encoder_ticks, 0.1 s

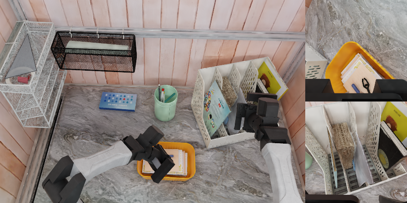R joints -1 72 72 -41 1 1, 342 -314 239, 76 -3 -65, -4 -100 0, 74. L joints -47 91 62 -30 26 90, 243 -8 109, -1 -64 -77, -59 62 -51, 21. Camera -192 26 1134, 57 2 -82, 4 -100 0
2035,2873,2872,1586,2056,2054,74,1513,3080,2756,1703,2349,3067,21

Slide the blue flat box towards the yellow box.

2035,2873,2872,1586,2056,2054,74,1516,3075,2759,1705,2350,3069,21
